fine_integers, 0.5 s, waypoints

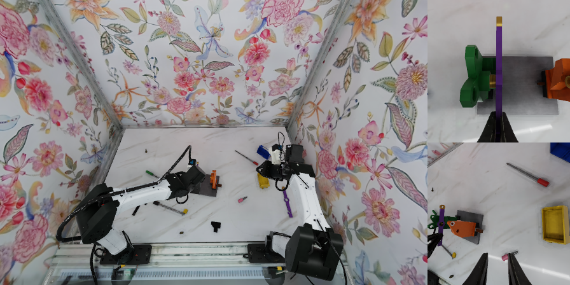R 300 -277 190, 50 43 -75, 0 -87 -50, 24. L 288 38 98, 56 -10 -83, -17 -99 0, 6. Camera -120 -61 901, 64 0 -77, -1 -100 0
29994,-27741,19014,-25410,1845,-6803,2395,28808,3805,9772,29400,-2511,9092,601

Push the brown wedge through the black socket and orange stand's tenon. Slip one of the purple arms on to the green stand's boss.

29995,-27741,19014,-25421,1833,-6792,2406,28626,3923,9708,29380,-2597,8976,0
